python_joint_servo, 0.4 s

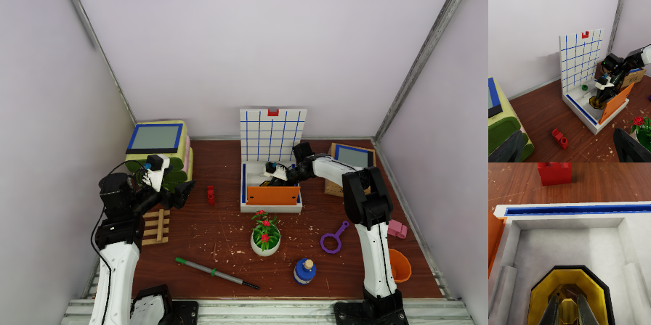R joints 17 134 98 -32 -46 -62, 439 -35 43, -2 76 -65, 100 -1 -4, 15. L joints 14 50 43 -9 48 12, 304 248 307, 79 -58 -21, -59 -81 0, 88. Camera -117 54 883, 63 2 -78, 1 -100 -1
right.servo_j([0.303, 2.331, 1.704, -0.562, -0.796, -1.078])
right.gripper.move(0.015)
left.servo_j([0.242, 0.879, 0.758, -0.161, 0.841, 0.213])
left.gripper.move(0.088)

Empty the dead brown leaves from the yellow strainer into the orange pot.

right.servo_j([0.259, 2.219, 1.780, -0.791, -0.759, -1.086])
right.gripper.move(0.000)
left.gripper.move(0.089)
